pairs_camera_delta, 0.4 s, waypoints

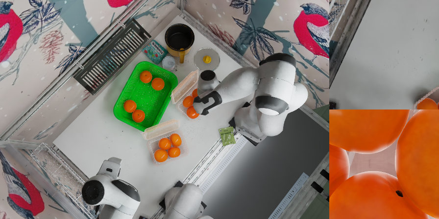R 227 -43 1494, 8 43 90, 37 -85 38, 78. L -210 291 1033, -1 18 98, 29 -94 17, 0. Camera 1523, 1 -19 -98

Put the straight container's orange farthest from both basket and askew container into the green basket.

R: position x=-7 y=+2 z=+5 rotation rx=+0.2 ry=+0.3 rz=-0.1 grip=-1 | L: rotation rx=+0.0 ry=+0.0 rz=+0.1
